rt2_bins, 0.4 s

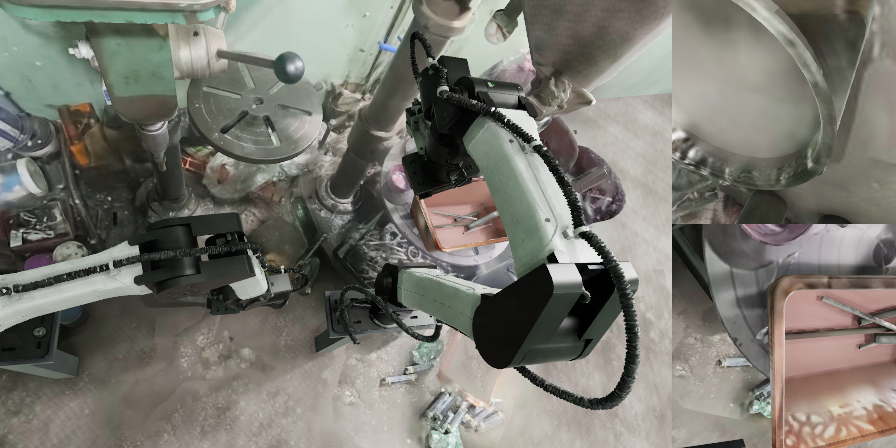R 175 -374 565, 8 -37 -92, 18 -91 38, 39. L 135 -17 124, 35 30 -89, -93 3 -36, 34. Camera -127 -9 1100, 38 -30 -88, -12 -95 27

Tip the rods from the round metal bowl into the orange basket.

0 128 128 128 128 128 128 147 128 127 128 129 128 128 162
